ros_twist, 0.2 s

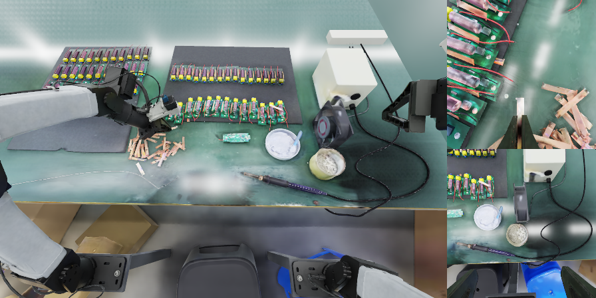R 272 -359 304, 45 0 -89, -2 -100 -1, 92. L 409 155 33, 18 -52 -83, -94 -33 0, 6. Camera 81 -45 566, 43 2 -90, 2 -100 -1

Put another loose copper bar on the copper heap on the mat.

right_twist: {linear: {x: 0.000, y: 0.000, z: 0.000}, angular: {x: 0.00, y: 0.00, z: 0.00}}
right_gripper: {position: 0.092}
left_twist: {linear: {x: 0.002, y: -0.002, z: -0.024}, angular: {x: 0.00, y: -0.01, z: 0.00}}
left_gripper: {position: 0.003}
